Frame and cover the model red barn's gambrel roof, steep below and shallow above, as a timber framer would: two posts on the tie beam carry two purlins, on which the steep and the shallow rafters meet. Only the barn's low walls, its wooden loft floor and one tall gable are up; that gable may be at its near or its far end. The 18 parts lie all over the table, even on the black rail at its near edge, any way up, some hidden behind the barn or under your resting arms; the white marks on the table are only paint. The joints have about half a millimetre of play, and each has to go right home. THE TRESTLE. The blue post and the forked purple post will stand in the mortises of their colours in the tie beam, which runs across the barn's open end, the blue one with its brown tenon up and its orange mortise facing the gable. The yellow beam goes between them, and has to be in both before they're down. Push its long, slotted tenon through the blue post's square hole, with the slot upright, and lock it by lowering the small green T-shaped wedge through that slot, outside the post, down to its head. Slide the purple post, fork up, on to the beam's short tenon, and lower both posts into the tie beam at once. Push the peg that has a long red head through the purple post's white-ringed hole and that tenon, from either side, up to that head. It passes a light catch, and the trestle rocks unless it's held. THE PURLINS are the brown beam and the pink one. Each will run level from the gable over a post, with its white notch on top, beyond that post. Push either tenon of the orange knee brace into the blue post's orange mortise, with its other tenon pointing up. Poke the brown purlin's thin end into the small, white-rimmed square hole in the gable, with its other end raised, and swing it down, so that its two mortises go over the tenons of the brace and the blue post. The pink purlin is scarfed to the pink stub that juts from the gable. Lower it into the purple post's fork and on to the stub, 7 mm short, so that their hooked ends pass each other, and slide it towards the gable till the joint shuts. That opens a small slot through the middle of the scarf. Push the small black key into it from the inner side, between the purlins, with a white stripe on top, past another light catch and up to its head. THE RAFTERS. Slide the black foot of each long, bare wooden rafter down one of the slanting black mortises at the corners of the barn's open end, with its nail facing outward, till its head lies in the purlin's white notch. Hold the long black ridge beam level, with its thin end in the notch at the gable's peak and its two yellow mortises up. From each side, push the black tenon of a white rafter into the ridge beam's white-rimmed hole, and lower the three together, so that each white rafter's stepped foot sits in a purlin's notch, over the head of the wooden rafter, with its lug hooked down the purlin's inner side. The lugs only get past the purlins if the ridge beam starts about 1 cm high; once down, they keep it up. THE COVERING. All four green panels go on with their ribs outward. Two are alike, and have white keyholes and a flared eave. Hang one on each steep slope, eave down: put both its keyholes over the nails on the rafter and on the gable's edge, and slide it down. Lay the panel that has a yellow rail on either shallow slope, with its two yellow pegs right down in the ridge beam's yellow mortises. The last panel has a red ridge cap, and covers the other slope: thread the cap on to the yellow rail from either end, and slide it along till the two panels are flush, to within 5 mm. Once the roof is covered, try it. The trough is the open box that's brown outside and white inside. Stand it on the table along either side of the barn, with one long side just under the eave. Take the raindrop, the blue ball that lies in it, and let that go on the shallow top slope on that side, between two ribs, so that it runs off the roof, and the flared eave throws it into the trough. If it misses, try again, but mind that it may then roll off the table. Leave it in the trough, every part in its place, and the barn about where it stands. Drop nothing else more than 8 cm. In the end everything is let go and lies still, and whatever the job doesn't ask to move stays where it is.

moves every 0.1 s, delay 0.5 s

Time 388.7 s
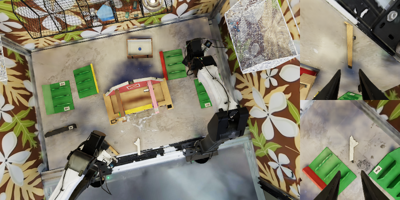C585 R557697321521591536582503443044 L437704206500600501433501426042

R501518498495500500500
R501517498495500500500
R501517498495501499500
R501515498496501499500
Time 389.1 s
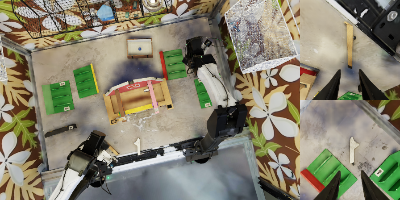C585 R558699323521591535582503443044 L437704206500600501433501426042

R501510498
R501503498
hold
hold
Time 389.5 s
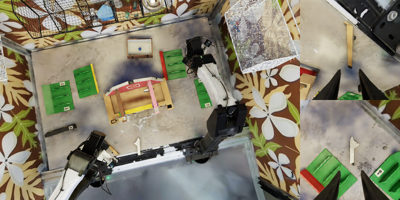C585 R558700323521592534582502443044 L437704206500600501433501426042

hold
hold
hold
L500509500
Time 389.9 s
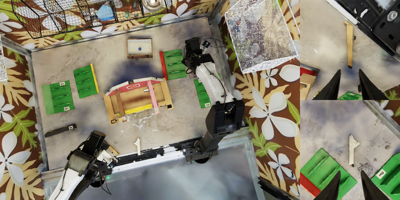C585 R558704323522593531582500443044 L437704206500600501433501426042

L500518499500499501500
L500524499
L501523501
L502519504
L502512505
L501510504
L501510503
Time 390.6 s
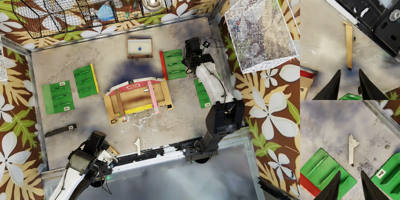C585 R558704323522593531582500443044 L436707205500600500433500426042

L500511501
L499512500
L499511501
L499511501
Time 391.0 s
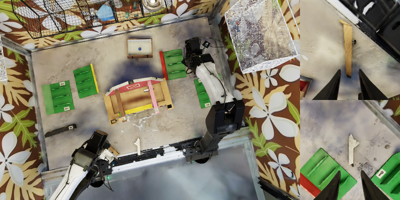C585 R558704323522593531582500442044 L437712206500600500433500425042

L500507501
L500505501
L499503500
L499503500
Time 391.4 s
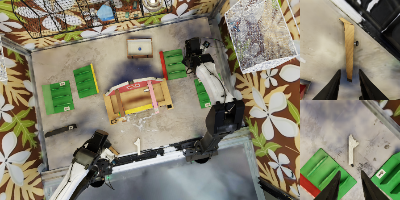C585 R558704323522593531582500442044 L437715206501600501433501425042

L498503499
L498502498
L498502498
L499501499
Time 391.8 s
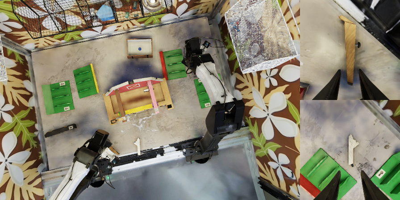C585 R558704323522593531582500442044 L437716206501600501433502425042

hold
hold
hold
hold
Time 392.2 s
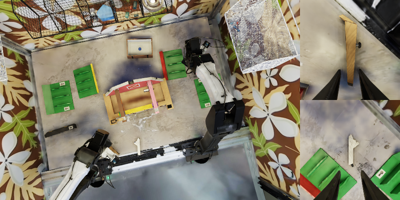C585 R558704323522593531582500442044 L437717206501600501434501425042

L500500500500500500460
L500500500500500500460
L500500500500500500479
L500500500500500500488
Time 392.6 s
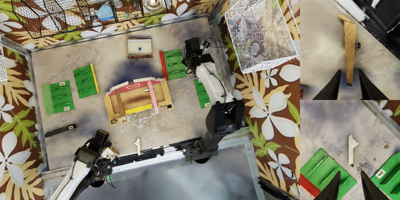C585 R558704323522593531582500442044 L437717206500600501434500425042

L500500500500500500488
L500500500500500500487
hold
hold
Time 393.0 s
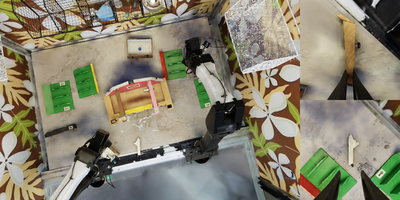C585 R558704323522593531582500442044 L437717206500600501434500425013

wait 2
L500495500
L500489500
L500480500
L501471502
L514468498502497496490
L526471489502494494490
L529477483500492493490
L534479485500487489490
L538478491501482485490
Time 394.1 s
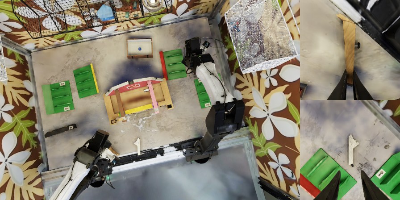C585 R558704323522593531582500442044 L436715206499600500434500425013

L533481496502483486490
L537479499503482484490
L541479503504480482490
L547477505506479479490
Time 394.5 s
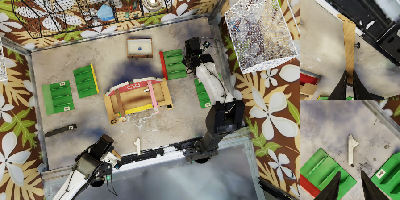C585 R558704323522593531582500442044 L443708203503600504435505425013

L549475509507477476490
L549474512507476475490
L548474514507475475490
L547475516508475476490
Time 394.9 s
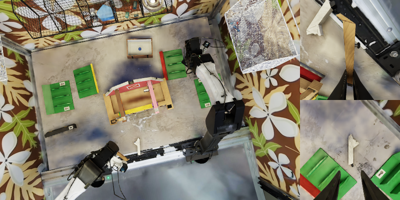C585 R558704323522593531582500442044 L452704200512599506446512417013

L546475518509475475490
L545475520509475475490
L543476521509475474490
L542477522509475475490
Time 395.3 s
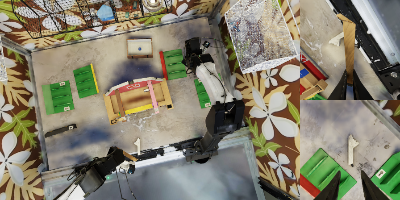C585 R558704323522593531582500442044 L463700199526595514464523410013

L541478522509475475490
L540477523509475474490
L539475524509475473490
L538474525509475473490
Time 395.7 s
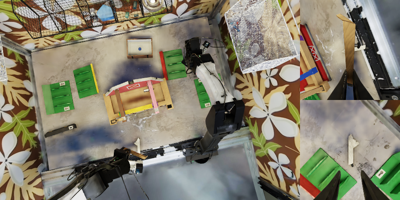C585 R558704323522593531582500442044 L474696201539588527488534407013

L538473525509476472490
L537473525510476472490
L536472525510476471490
L534471526510475471490
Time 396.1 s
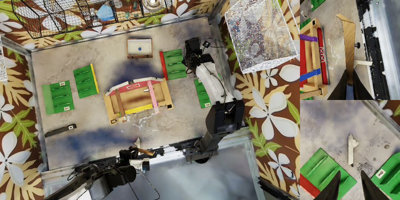C585 R558704323522593531582500442044 L484694204546579540512540409013

L532470527510475471490
L532468527510475470490
L532465528510476469490
L533462528511476468490
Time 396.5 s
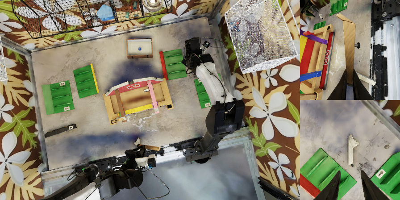C585 R558704323522593531582500442044 L493692208549568555536541416013

L533460528511476467490
L531462527511476467490
L528463527511476468490
L525465528510476468490
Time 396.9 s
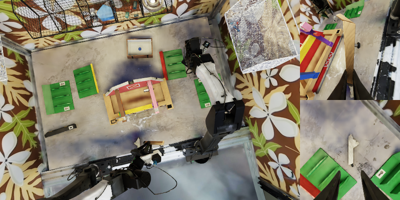C585 R558704323522593531582500442044 L500693213546556569558540429013

L523467528510476469490
L520469529510476470490
L518472529510476470490
L515474529510477471490
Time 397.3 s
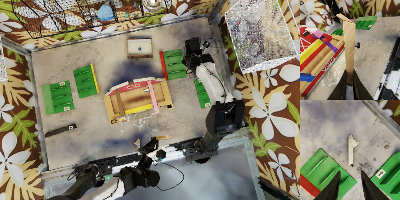C585 R558704323522593531582500442044 L508691219540542582577532445013

L512476530510476471490
L509478532509476472490
L508480532509476472490
L506482532509476473490
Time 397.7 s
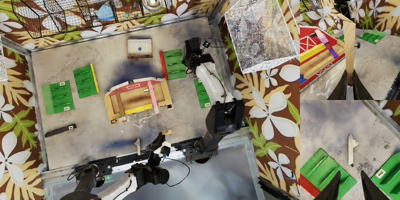C585 R558704323522593531582500442044 L516688226530528591591519464013

L504485532509476474490
L501489533508476475490
L499491534508477475490
L496494534508478476490
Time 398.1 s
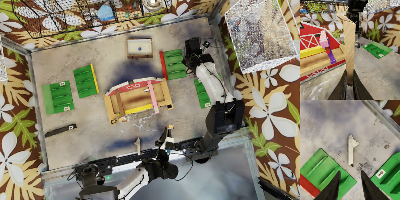C585 R558704323522593531582500442044 L522686233517515597599501483013

L494496533507479478490
L489500531506483482490
L486500527505487485490
L486500521504490488490
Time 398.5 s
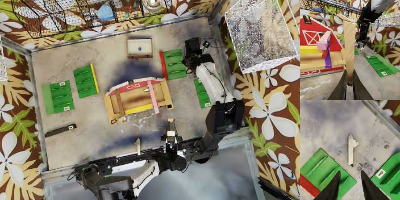C585 R558704323522593531582500442044 L526685243498506600598482503013

L488502516503493491490
L491503511503495492490
L492505509503496493490
L492505508502496494490
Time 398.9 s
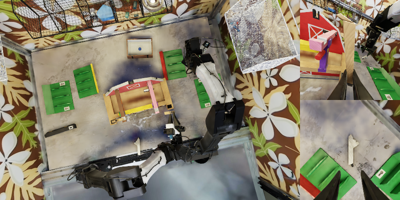C585 R558704323522593531582500442044 L525686252482502598592465518013

L492506506502496496490
L492505505501497497490
L492507504501497498490
L493508504
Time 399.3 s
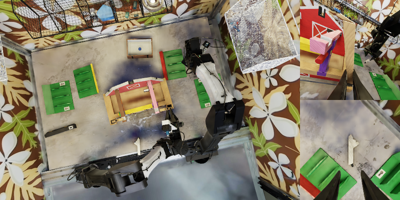C585 R558704323522593531582500442044 L522688256477501597589459522013

L495509504
L495508504
L495506504
L495502504
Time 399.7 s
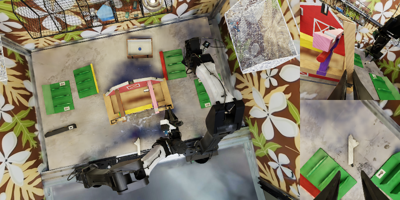C585 R558704323522593531582500442044 L521689257475501597587456522013

L496501504
L495502505
L496502505
L496502504
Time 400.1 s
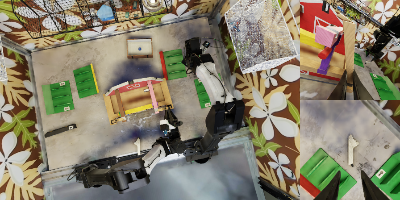C585 R558704323522593531582500442044 L521691257475501597586455523013

L498501503
hold
L501498500
L502498500
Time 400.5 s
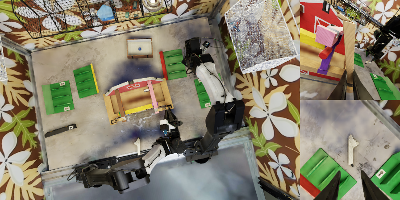C585 R558704323522593531582500442044 L521691257475501597586455523013

L501498500
hold
hold
hold
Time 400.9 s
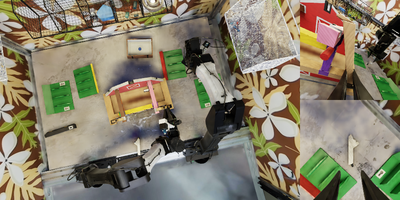C585 R558704323522593531582500442044 L519692258473501596586456525013

L501501500
L501502500
L502503500
L503505500
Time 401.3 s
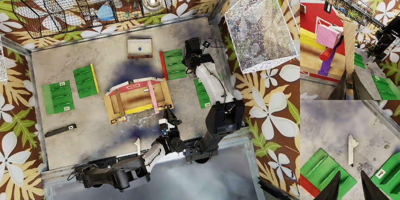C585 R558704323522593531582500442044 L520691258473501596586455524013

L503506500
L503506500500500499490
L502504500
L502502499
L501502499
L501502499
L501503499
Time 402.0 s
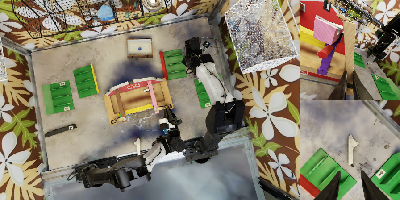C585 R558704323522593531582500442044 L520693258473501596586455525013

L501502499
L501502499
L500502500
L500502500
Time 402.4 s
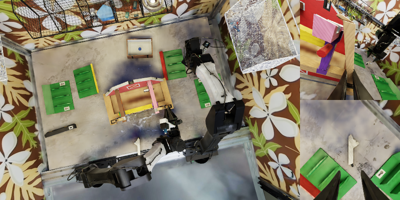C585 R558704323522593531582500442044 L520693258473501596586455525013

hold
hold
L501503499500501499490
L502504498501501498490
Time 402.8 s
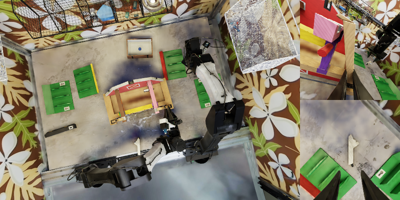C585 R558704323522593531582500442044 L520693258472501596585454525013

L502507499501501497490
L502508500501501497490
L504509501
L505511501
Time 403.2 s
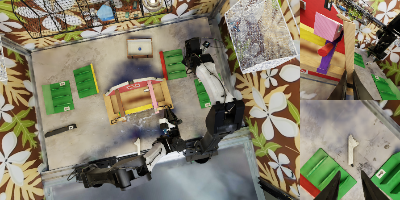C585 R558704323522593531582500442044 L520693258472501596585454525013

L507513501499503502490
L508516501499505503490
L508516501499505503490
L507516501499506503490
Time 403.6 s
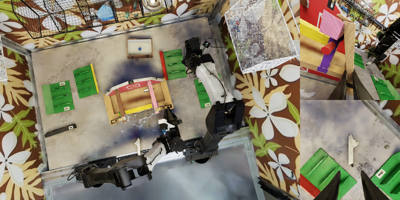C585 R558704323522593531582500442044 L520693258471501596583450526013

L500500500500500500490
hold
hold
hold
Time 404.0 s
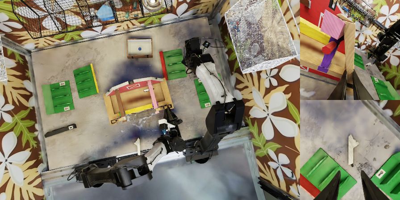C585 R558704323522593531582500442044 L520693258469501595582449527013

L501497500499502505490
L503494501498504511490
L503494501498504510490
L502495500498504507490
L501496500499503504490
L500496500499502503490
L499494500
L499493499
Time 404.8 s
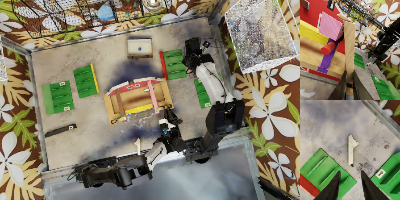C585 R558704323522593531582500442044 L520693258470500595584453527013

L499493499
L498493499
L499493499
L499493499
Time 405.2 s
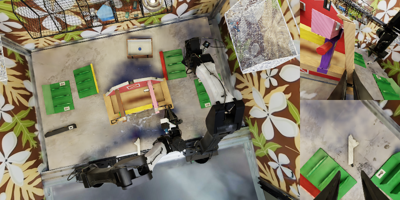C585 R558704323522593531582500442044 L521694258472501596586457526013

L499494499
L499494499
L500495499
L501498499
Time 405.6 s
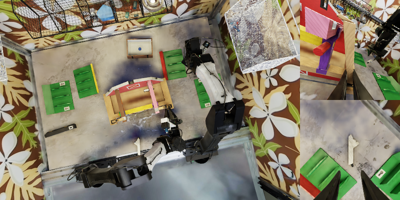C585 R558704323522593531582500442044 L521694258474501597588459524013

hold
hold
hold
hold
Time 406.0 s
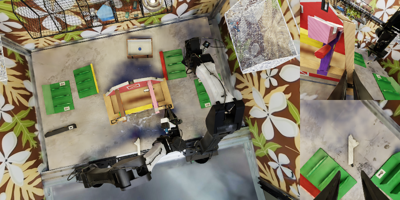C585 R558704323522593531582500442044 L521693258473501596588459525013

hold
hold
hold
L500504501501501497490
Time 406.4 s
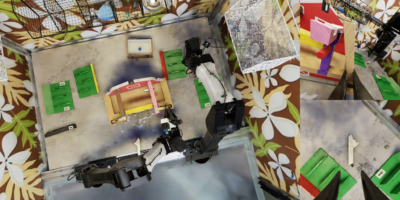C585 R558704323522593531582500442044 L521692258473501596587458525013

L500507501501501495490
L500507501501501496490
L500507501
L500507501
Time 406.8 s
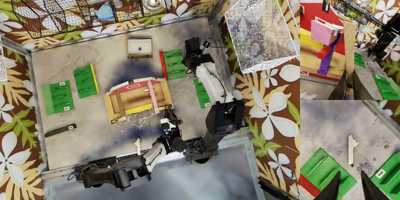C585 R558704323522593531582500442044 L521692258473501596587458525013

L500508501
L500508501
L500508501
L500508501
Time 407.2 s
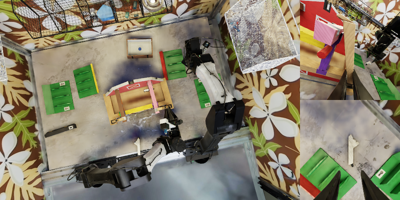C585 R558704323522593531582500442044 L521692258473500596585454524013

L500508501
L499508501
L499507501
L499507500
L500506500
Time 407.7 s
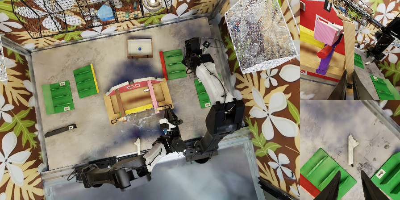C585 R558704323522593531582500442044 L521692258473500596585453524013

L500504500
L499503500
L500503500
L500503500
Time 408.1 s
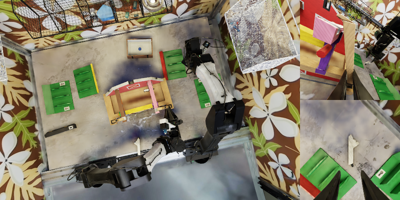C585 R558704323522593531582500442044 L521692258474500596585453523013

L500503500
L500503500
L500503500
L500503500
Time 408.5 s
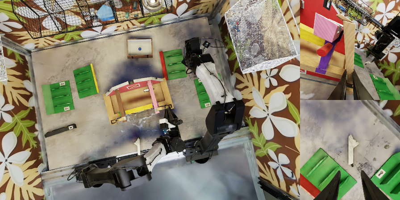C585 R558704323522593531582500442044 L521693258474500597585452523013

L500503500
L500503500
L500502500
L500502500
L500502500
L499501501
L498500501
L499502501500500500490
L500504500
L501506499501500497490
L502508500501500496490
L503510500
L504512500
L505514500500502502490
L505516500499503504490
L504516500498503505490
L504516500498504507490
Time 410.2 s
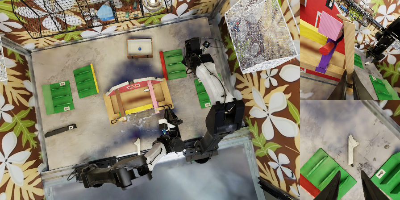C585 R558704323522593531582500442044 L521693258473500596582448524013

L504516500498504507490
L504515500497504508490
L504515500497504508490
L504515500497504508490
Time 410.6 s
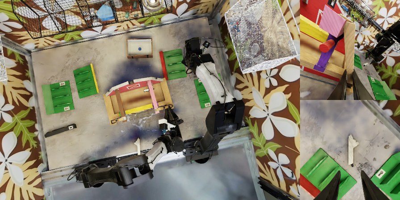C585 R558704323522593531582500442044 L521693258472500596580445524013

L504516500497504508490
L504515500497504508490
L504515500497504509490
L504515500497504509490
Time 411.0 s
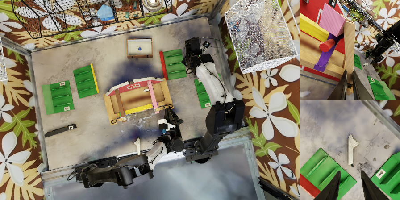C585 R558704323522593531582500442044 L521693258471500596579444524013

L502506500499502503490
L500497500501500497490
L501494500
L500491500
